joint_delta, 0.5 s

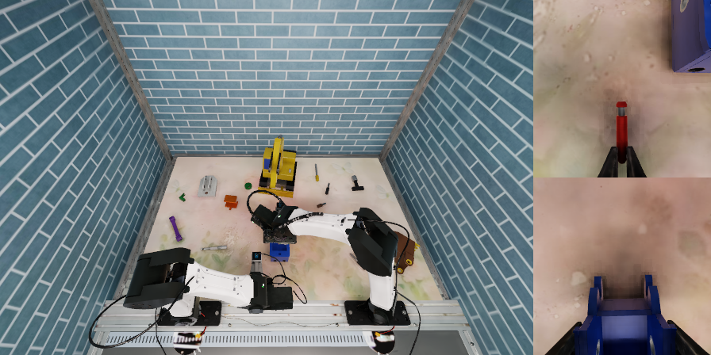R joints 58 114 80 -47 18 58, 256 5 56, 33 -4 -94, -3 -100 3, 74. L joints -87 88 41 -44 -30 -89, 94 90 34, 50 3 -86, 3 -100 -2, 9. Camera -130 62 874, 64 -1 -77, 0 -100 1

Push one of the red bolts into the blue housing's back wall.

R513516510529494494488 L488487499503505506491
